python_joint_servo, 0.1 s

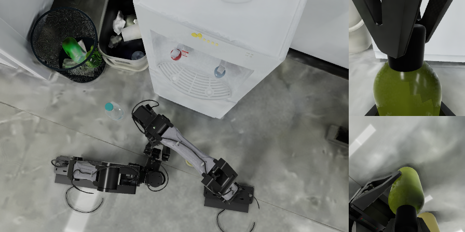R joints 58 108 95 -77 1 19, 181 -8 128, 0 -1 -100, 64 -77 1, 24. L joints -89 128 34 76 -79 -19, 178 -11 48, 99 -16 -5, -16 -99 1, 54. Camera 81 -69 1447, 13 2 -99, 15 -99 0
right.servo_j([1.020, 1.881, 1.659, -1.348, 0.013, 0.333])
right.gripper.move(0.024)
left.servo_j([-1.550, 2.231, 0.590, 1.326, -1.381, -0.327])
left.gripper.move(0.054)

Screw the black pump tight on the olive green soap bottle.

right.servo_j([1.017, 1.884, 1.642, -1.327, 0.009, 0.705])
right.gripper.move(0.013)
left.servo_j([-1.552, 2.227, 0.588, 1.285, -1.373, -0.340])
left.gripper.move(0.049)
